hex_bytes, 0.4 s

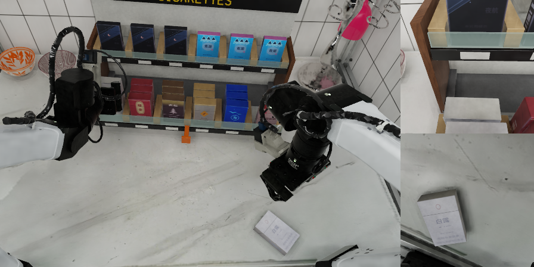R 216 601 318, 3 100 -1, 79 -2 62, 83. L -212 575 565, 2 35 93, 100 1 -3, 71. Camera 742, 4 80 59, 100 -5 0

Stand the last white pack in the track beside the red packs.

8196B499F7DA6A065C17E91260D3E47BD48F814370
